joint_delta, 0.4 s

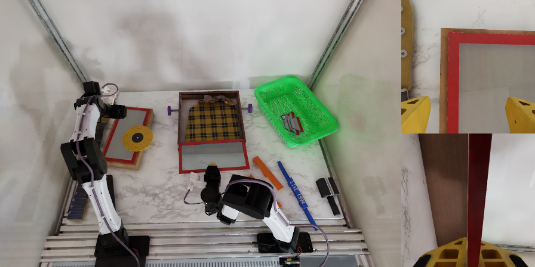R joints 65 125 34 80 66 -81, 300 -44 68, 100 -4 -8, 8 2 100, 3. L joints 14 131 117 -48 14 18, 555 391 120, 51 -13 -85, -15 -99 5, 60. Camera -104 1 986, 52 0 -85, -2 -100 -1

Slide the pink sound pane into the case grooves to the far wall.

R512492494494516503498 L500500500500500500501
